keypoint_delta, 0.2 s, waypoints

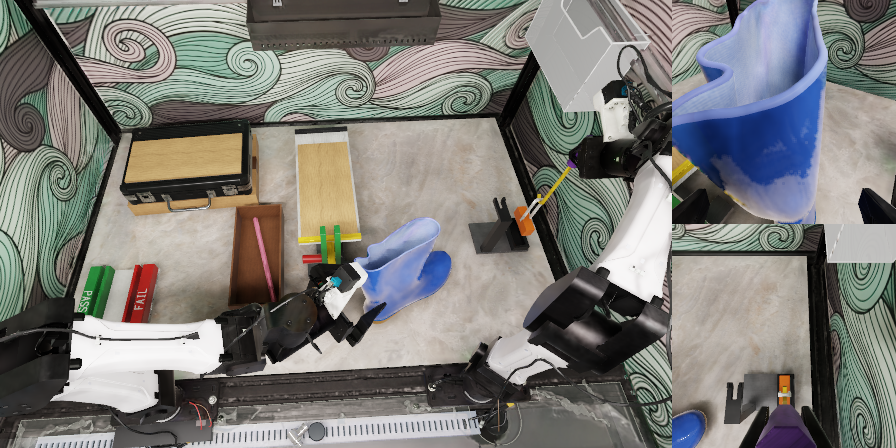R 432 540 474, -5 72 69, 100 1 6, 20. L 43 658 271, 75 27 60, 61 4 -79, 90. Camera 853, 0 85 52, 100 1 0

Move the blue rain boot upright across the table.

R499500499521500503482500500 L542487531506486497501492504
